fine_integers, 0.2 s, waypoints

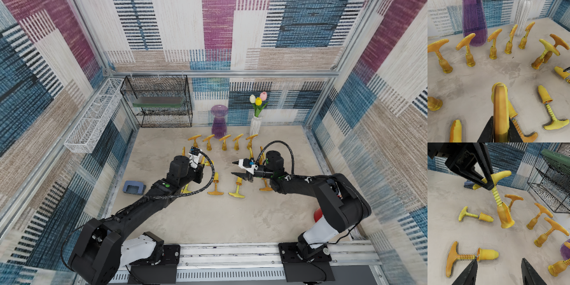R 319 -34 160, 27 94 -21, 93 -21 29, 44. L 324 115 179, 72 -48 -50, -49 -86 12, 12. Camera -113 60 883, 63 0 -78, -1 -100 -1
31892,-3383,15989,-14498,-14751,-14709,4411,32402,11497,17917,23894,-5485,13230,1227

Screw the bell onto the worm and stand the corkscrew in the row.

31362,-6384,19348,-17330,-8465,-14509,4422,33013,16413,13443,28400,-2530,8145,0
